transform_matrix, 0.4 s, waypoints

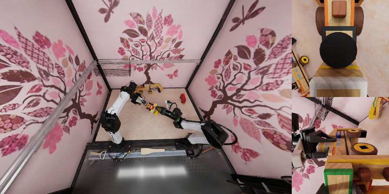R 276 -44 205, 56 83 -1, 37 -26 -89, 31. L 352 111 218, 20 -47 -86, -73 51 -45, 31. Camera -140 80 871, 64 -3 -77, -4 -100 0
right matrix: 0.744 0.366 0.559 0.276 -0.497 -0.256 0.829 -0.044 0.446 -0.895 -0.008 0.205; gripper: 0.031
left matrix: -0.653 -0.731 0.199 0.352 -0.717 0.511 -0.474 0.111 0.245 -0.452 -0.858 0.218; gripper: 0.031

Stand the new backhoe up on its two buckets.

right matrix: 0.745 0.366 0.558 0.276 -0.496 -0.255 0.830 -0.044 0.446 -0.895 -0.008 0.205; gripper: 0.000
left matrix: -0.671 -0.718 0.187 0.347 -0.701 0.533 -0.474 0.102 0.240 -0.449 -0.861 0.218; gripper: 0.000
